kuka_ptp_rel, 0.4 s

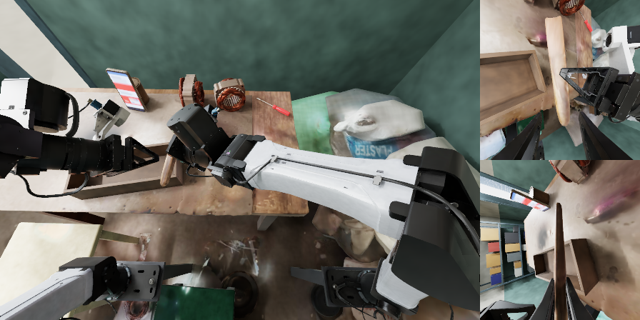R joints 58 116 87 -6 1 74, 307 177 140, 44 68 -59, -7 -63 -77, 17. L joints 3 67 58 -60 36 -5, 247 226 179, 31 -56 -76, -8 -82 57, 54. Camera 53 9 563, 46 1 -89, 2 -100 0

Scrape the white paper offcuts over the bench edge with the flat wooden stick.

R: PTP_REL {A1 -8.21, A2 -7.39, A3 -6.52, A4 -4.77, A5 -11.62, A6 -20.19}
R: GRIP(0.0)
L: PTP_REL {A1 6.67, A2 5.98, A3 8.81, A4 -11.70, A5 -0.16, A6 22.71}
L: GRIP(50.4)
